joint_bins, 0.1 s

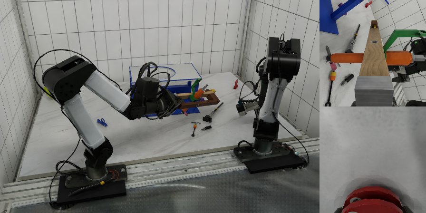R joints -29 75 36 -53 0 -98, 149 -388 21, -4 2 -100, 93 -36 -5, 54. L joints -63 71 22 34 -4 -61, 175 -25 158, 49 -83 -26, -32 -45 83, 24. Camera -759 259 685, 85 -19 -49, -22 -98 0

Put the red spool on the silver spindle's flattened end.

132 126 140 118 127 132 36 128 128 128 128 128 128 0
